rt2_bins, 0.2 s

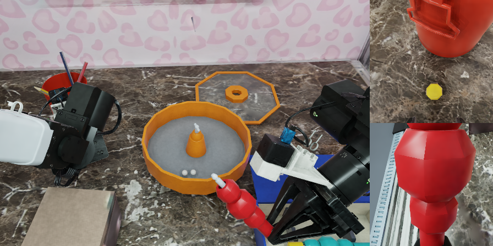R 139 -116 146, -31 74 -59, 91 6 -40, 15. L 389 215 46, 65 27 -71, 39 -92 0, 32. Camera -56 19 543, 71 -4 -70, -6 -100 0

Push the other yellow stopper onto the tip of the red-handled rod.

0 128 128 128 128 128 128 255 132 129 124 128 128 128 170
